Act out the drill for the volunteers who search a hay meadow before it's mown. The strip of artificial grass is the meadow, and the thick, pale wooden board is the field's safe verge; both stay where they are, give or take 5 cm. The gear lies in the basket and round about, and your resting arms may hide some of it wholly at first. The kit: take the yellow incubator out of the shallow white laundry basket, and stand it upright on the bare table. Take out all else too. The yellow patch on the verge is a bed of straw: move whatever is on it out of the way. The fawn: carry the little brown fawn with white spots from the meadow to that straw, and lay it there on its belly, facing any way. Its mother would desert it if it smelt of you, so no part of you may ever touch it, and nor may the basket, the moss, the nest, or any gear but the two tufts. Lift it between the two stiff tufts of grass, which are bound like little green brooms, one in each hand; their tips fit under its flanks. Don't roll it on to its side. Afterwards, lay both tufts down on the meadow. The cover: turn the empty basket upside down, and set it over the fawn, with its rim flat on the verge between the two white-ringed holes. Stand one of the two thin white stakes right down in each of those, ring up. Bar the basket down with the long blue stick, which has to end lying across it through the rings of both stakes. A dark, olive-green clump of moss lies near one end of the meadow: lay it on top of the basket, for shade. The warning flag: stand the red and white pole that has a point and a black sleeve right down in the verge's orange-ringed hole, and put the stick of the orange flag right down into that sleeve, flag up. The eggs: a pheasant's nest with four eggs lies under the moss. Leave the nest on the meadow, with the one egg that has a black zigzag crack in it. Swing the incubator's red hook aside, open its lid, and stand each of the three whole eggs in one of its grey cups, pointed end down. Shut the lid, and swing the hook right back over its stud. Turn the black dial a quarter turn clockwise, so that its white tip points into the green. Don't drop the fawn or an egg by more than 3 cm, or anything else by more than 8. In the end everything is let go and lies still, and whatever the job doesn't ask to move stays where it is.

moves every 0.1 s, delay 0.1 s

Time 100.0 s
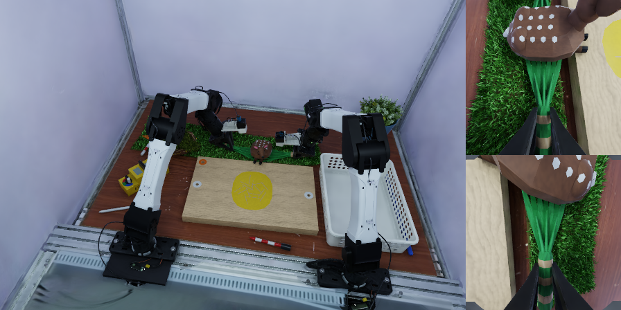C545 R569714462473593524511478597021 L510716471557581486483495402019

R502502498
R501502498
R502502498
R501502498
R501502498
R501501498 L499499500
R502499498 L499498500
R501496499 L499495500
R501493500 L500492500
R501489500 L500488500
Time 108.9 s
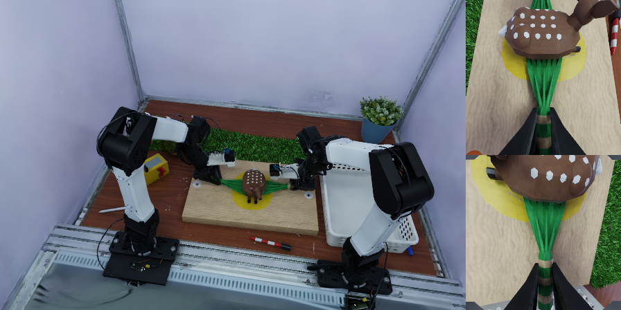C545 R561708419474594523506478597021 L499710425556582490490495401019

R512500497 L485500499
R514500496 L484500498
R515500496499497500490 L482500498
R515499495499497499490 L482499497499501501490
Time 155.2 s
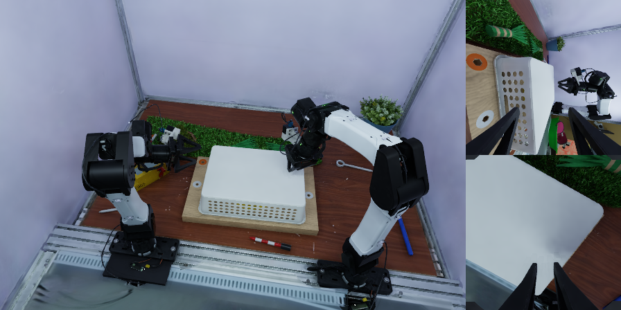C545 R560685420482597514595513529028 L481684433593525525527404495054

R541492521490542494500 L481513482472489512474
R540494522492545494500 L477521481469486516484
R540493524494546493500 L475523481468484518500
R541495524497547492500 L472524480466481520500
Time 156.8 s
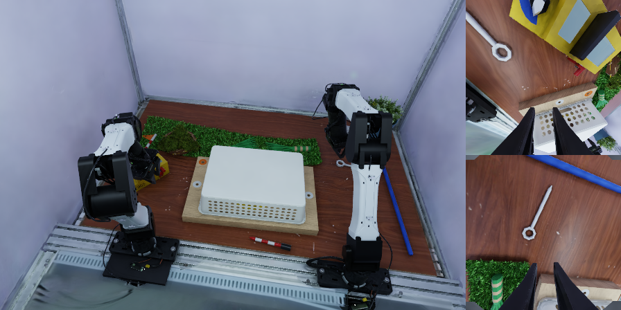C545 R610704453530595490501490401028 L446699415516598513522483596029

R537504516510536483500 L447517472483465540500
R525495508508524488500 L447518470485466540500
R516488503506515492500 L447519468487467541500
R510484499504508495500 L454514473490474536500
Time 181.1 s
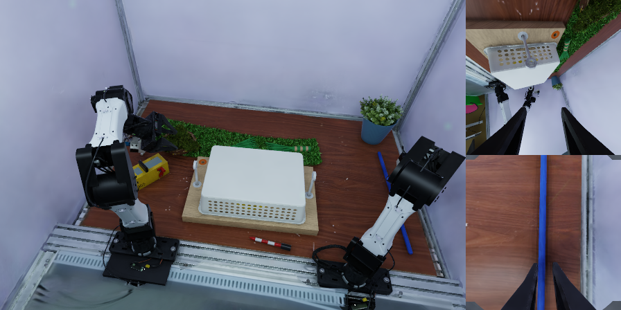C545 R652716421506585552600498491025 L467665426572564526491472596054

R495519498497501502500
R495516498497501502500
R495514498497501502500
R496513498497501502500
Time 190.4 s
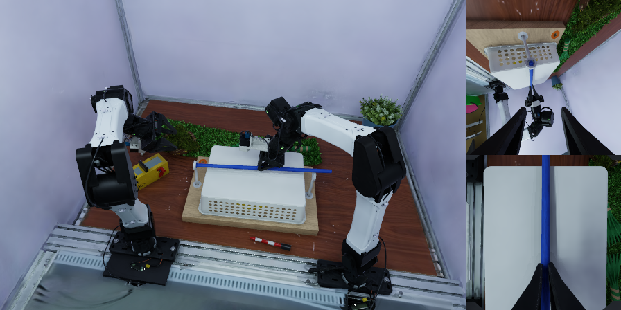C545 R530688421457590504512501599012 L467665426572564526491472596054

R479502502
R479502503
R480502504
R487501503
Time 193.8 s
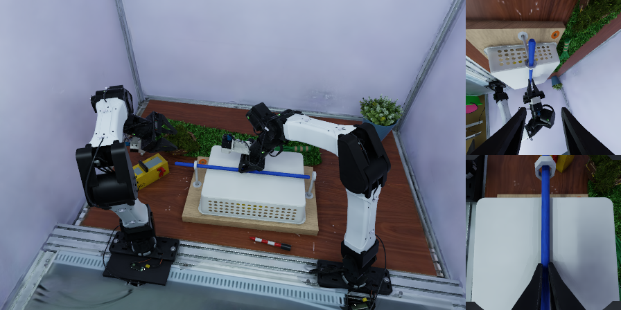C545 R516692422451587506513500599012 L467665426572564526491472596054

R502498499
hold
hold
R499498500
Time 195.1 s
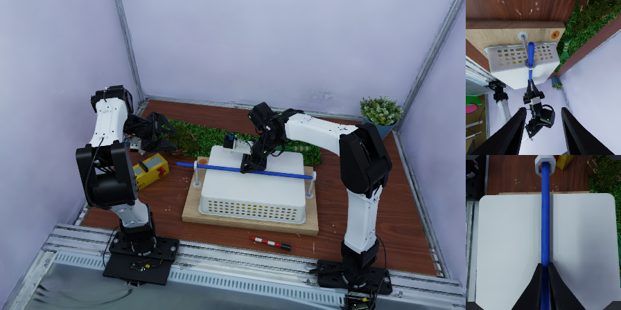C545 R517692421451587505513502599012 L467665426572564526491472596054

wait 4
R502501501
R504500500
R507500500
R508501499
R509501497501499500490
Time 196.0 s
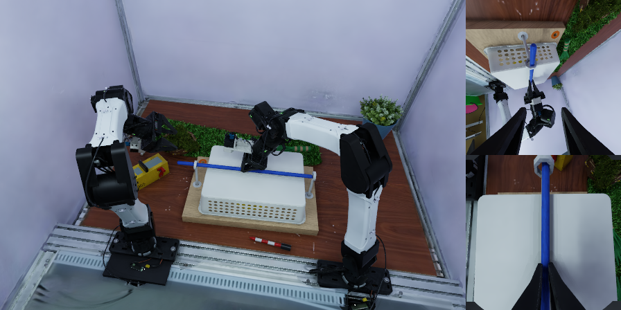C545 R518691423451587506513501599012 L467665426572564526491472596054

R509501495
R507502495
R505502496
R504503496
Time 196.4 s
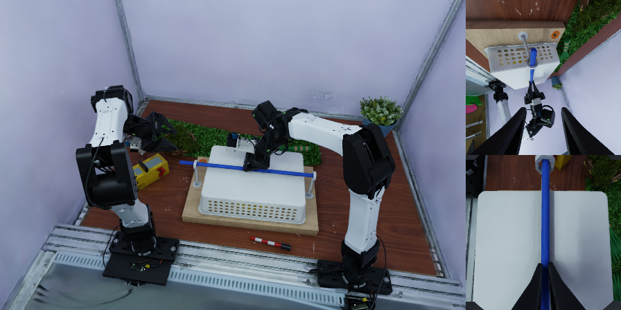C545 R520691422451587506512499599012 L467665426572564526491472596054

R503503496
R503503496
R503503496
R502502496
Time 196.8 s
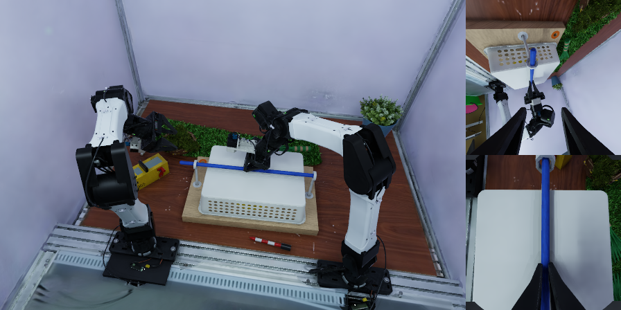C545 R520691422451587506512500599012 L467665426572564526491472596054

R501501498
hold
hold
hold
R504501499 L499501508504504505530
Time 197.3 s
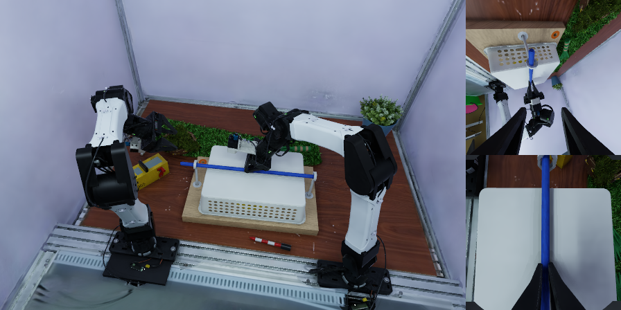C545 R521691421451587506512500599012 L467665426572564526491472596054

R507502499 L497502515509508509530
R511502498 L495504529515515518516
R512501498 L493506539521521525500
R511500498 L491510546524526530500
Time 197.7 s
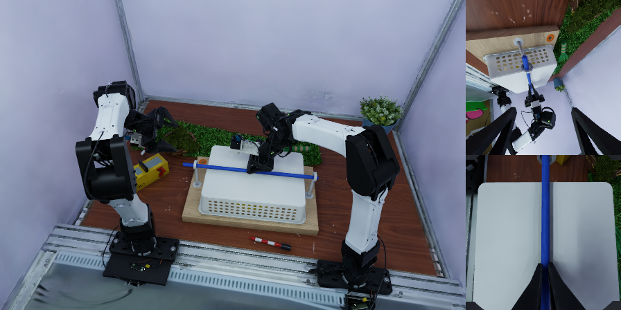C545 R524692421451587506512500599012 L467665433568570524505464593083

R509500498 L488514548525529532500
R505500499499499500516 L487519548524531533500
R502501499499499500516 L486521548523533533500
R501501499499500500513 L486522548522535533500
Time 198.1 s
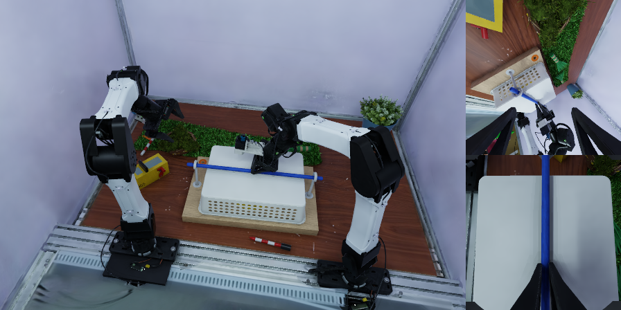C545 R526692421451587506512500599026 L465670447553582522542452577083

L485522549520536533500
R501491499 L485523549518537533500
R501480499 L485523549516538533500
R503465499 L485525548513540533500
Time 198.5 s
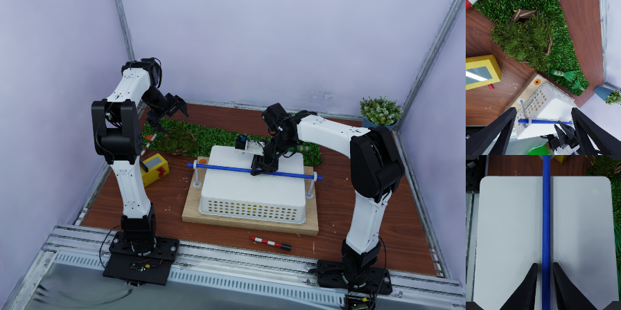C545 R526691420451587505512501599026 L463678462535592520577460549083

R504454500499502499500 L485527548511541533500
R523460498496512496500 L485531546508541532500
R542473494493522493500 L485534543505541532500
R562487493489533490500 L486529533502535527500
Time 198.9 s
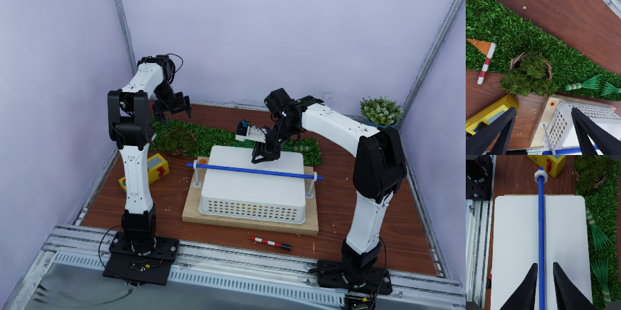C545 R529677422450586510518499598026 L460687478516597519598482512083

R571495494488540488500 L488522525501528522500
R574500495489544488500 L490511511500518515500
R574504495489546488500 L492504505500511509500
R574503496491547490500 L495501501500506506500
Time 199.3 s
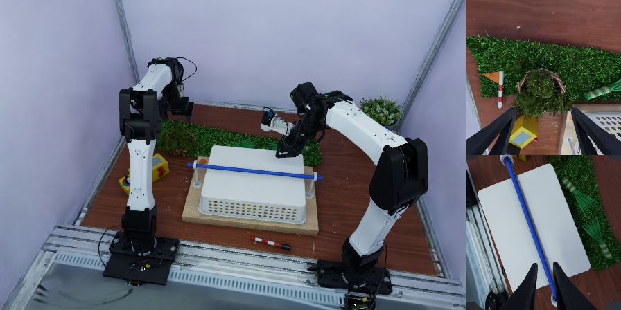C545 R551673421463590521555503583026 L458692483505598517599496491083

R574501498493548491500 L497501501500504504500
R575500498495548493500 L498502501500503504500
R574499498497548494500 L498502501500503503500
R574499498499547496500 L499502501500502502500
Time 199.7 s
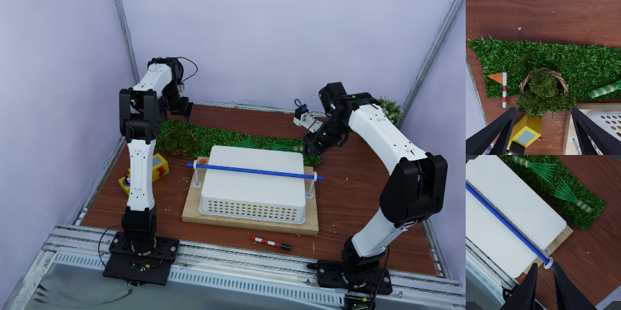C545 R573671421479592532587502549026 L457692483503598517599499488083

R573498498500546497500 L499502501
R568498498502544498500 L500502501
R563498499503541498500
R548499500503532499500
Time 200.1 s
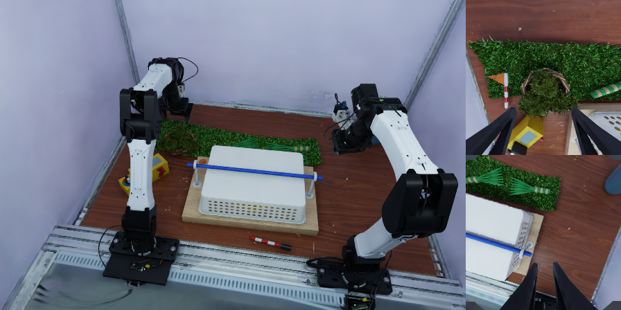C545 R595669420495591540600502508026 L457693483502599517599500487083

R536499503503524499500
R521500504502515498500
R512502504501509498500
R507502503501506498500
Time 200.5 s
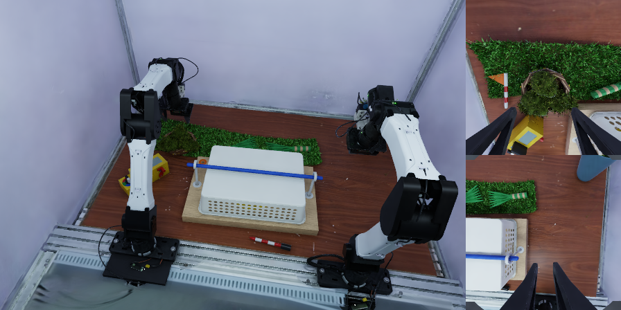C545 R602668420502590543600503491026 L457693483502599517599500487083

R506502503500505498500
R506501503500504497500
R506501503500504497500
R505501503500503498500
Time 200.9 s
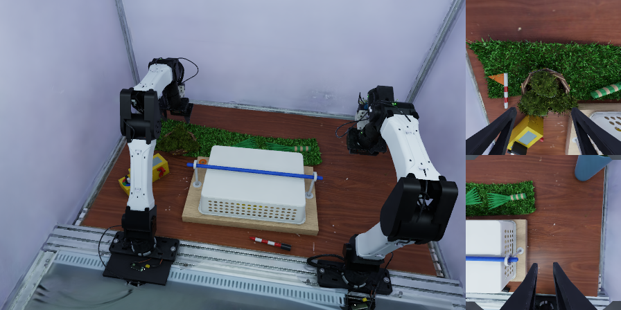C545 R603668420503590543599502488026 L457693483502599517599500487083

R503501503
R502501502
R500502502
R500502501
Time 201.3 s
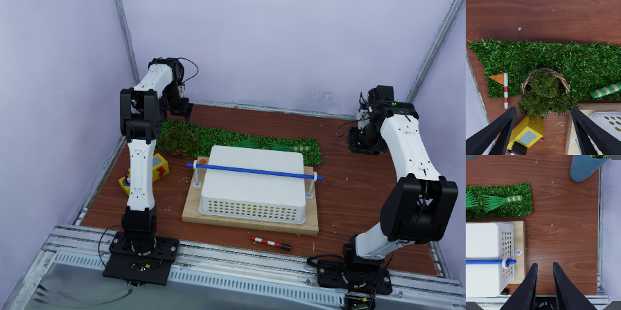C545 R604668420505590544599501486026 L457693483502599517599500487083

hold
hold
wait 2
L500510502
L500520504
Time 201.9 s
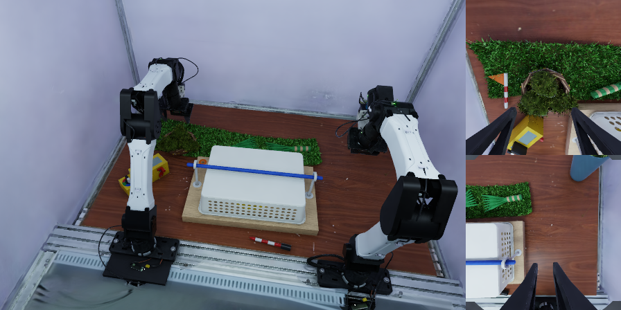C545 R604669421505590543599501486026 L457693484502598517599500487083

L500530504
L500535503
L500532504
L500525504
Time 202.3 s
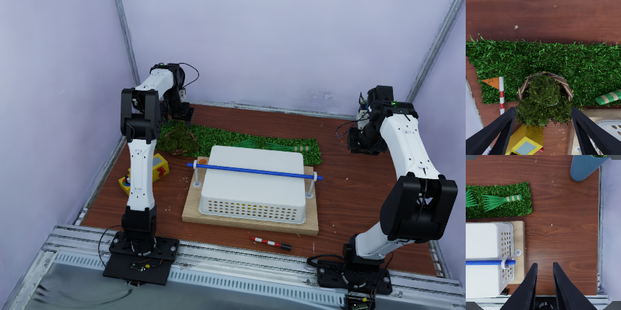C545 R604669421505590543599501486026 L458701485502599517599500487083

L500520503
L499518501
L499518500
L499519498
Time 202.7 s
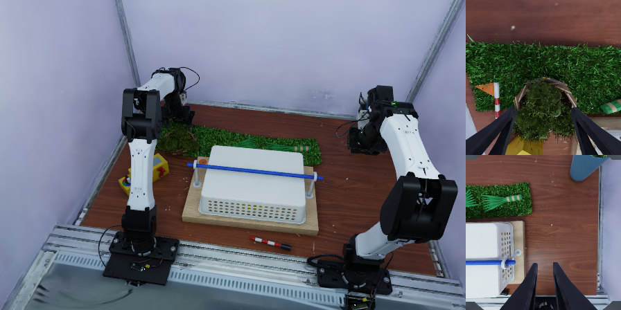C545 R604669421505590543599501486026 L458704486503598519599500487083

L499517498
L499516497
L499516497
L499516496
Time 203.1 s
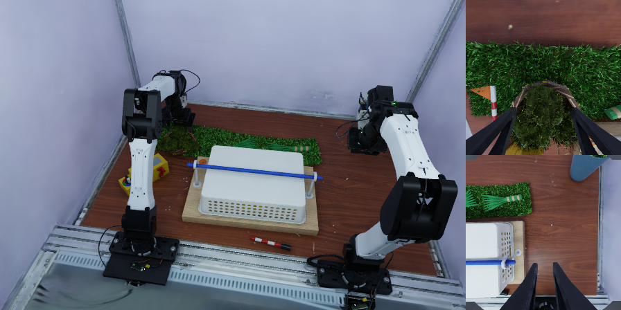C545 R604669421505590543599501486026 L458707487503598519599500487083

L499514496
L499512496
L499510495
L498509495
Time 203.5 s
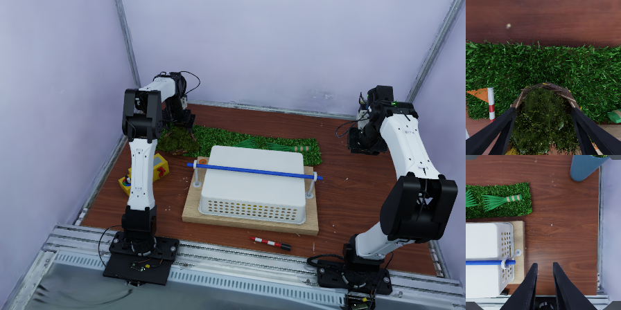C545 R604669421505590543599501486026 L458708487503598519599500487083

L498509494
L498509494
L499508495
L499505497
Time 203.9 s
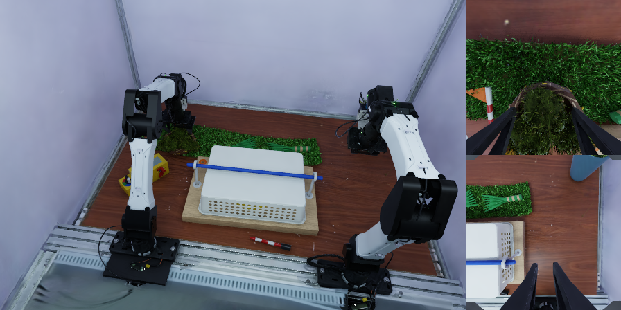C545 R604669421505590543599501486026 L458710486502598518599500487083

L499502499
hold
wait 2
L500500500500500500495
L500500500500500500495
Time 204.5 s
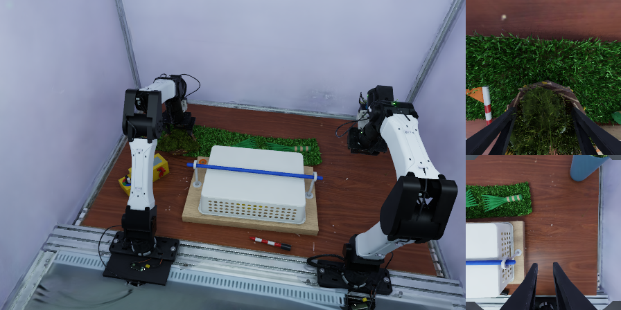C545 R604669421505590543599501486026 L458711486502598517599500487082

L500500500500500500490
L500500500500500500490
L500500500500500500490
L500500500500500500490
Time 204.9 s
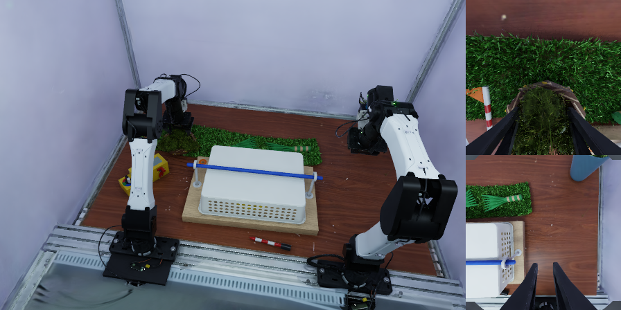C545 R604669421505590543599501486026 L458711486502598517599500487068

L500500500500500500490
L500500500500500500490
L500500500500500500490
L500500500500500500490
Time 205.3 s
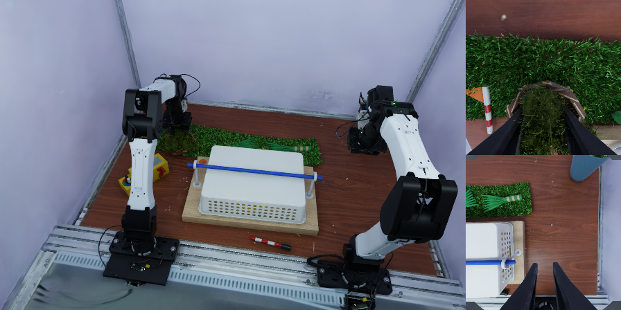C545 R604669421505590543599501486026 L458711486502598517599500487054

L500500500500500500490
L500500500500500500495
L500500500500500500495
L500489500500500500495
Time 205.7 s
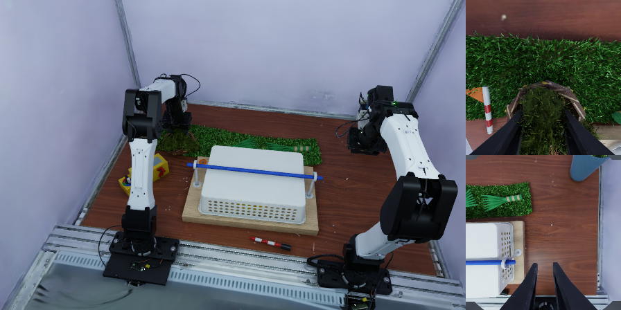C545 R604669421505590543599501486026 L458711486502598517599500487054

L500479500500500500505
L501463500
L502449501
L516446495
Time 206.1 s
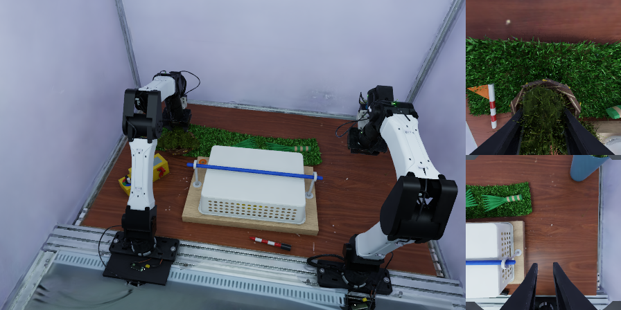C545 R604669421505590543599501486026 L458703487503598519599500487054

L530450487
L540466476496500501500
L544477471495500501500
L536485471495498501500
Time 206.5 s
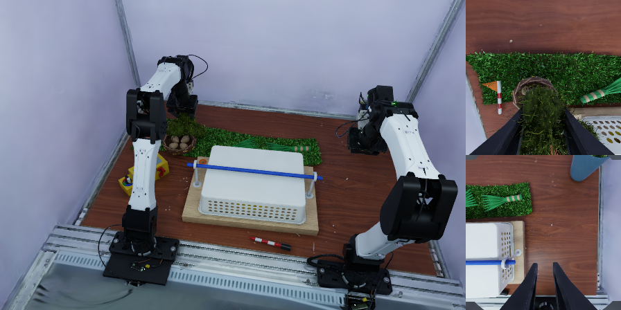C545 R604669421505590543599501486026 L470691485503598519599500483054

L532483473498496501500
L531479475501496500500
L531477476502496500500
L533473474503497499500
